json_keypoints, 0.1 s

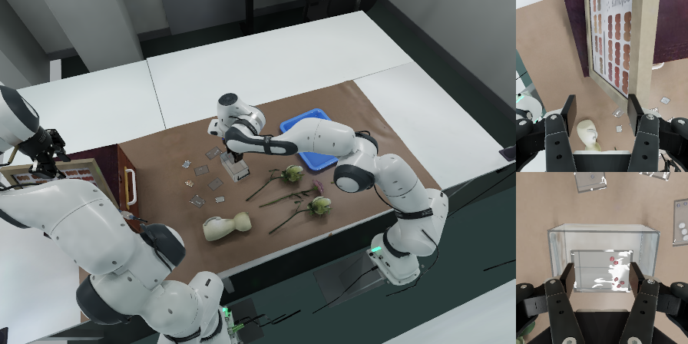R 576 109 112, -2 3 -100, 97 23 -1, 60. L 473 630 465, 0 0 -100, 96 -27 0, 55. Camera -121 250 1150, 48 -18 -86, -35 -94 0
{"right": {"points": [578.2, 104.7, 232.1, 537.4, 99.5, 112.5, 615.2, 117.7, 111.9]}, "left": {"points": [473.8, 630.0, 585.0, 509.4, 619.8, 464.9, 437.5, 640.0, 465.1]}}

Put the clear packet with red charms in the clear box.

{"right": {"points": [581.4, 104.3, 230.0, 547.3, 100.7, 110.4, 611.5, 114.7, 109.8]}, "left": {"points": [473.7, 629.9, 585.0, 509.4, 619.7, 464.9, 437.3, 639.9, 465.1]}}
